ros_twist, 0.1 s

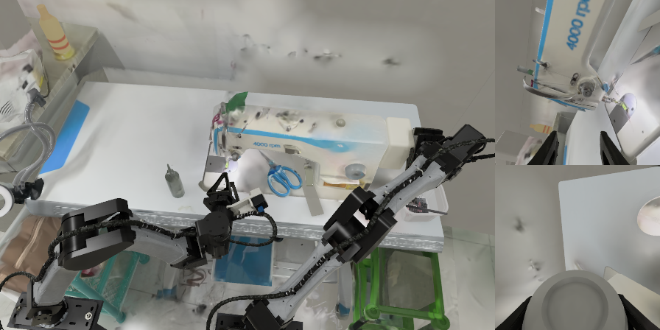R 486 -624 139, 81 4 -59, -59 1 -81, 76. L 338 -137 108, 100 0 -1, -1 -36 -93, 42. Camera -164 -241 931, 56 6 -83, 10 -99 0

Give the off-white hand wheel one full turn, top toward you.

right_twist: {linear: {x: 0.001, y: 0.004, z: -0.003}, angular: {x: -0.02, y: -0.09, z: 0.00}}
right_gripper: {position: 0.070}
left_twist: {linear: {x: 0.000, y: 0.000, z: 0.000}, angular: {x: 0.00, y: 0.00, z: 0.00}}
left_gripper: {position: 0.042}
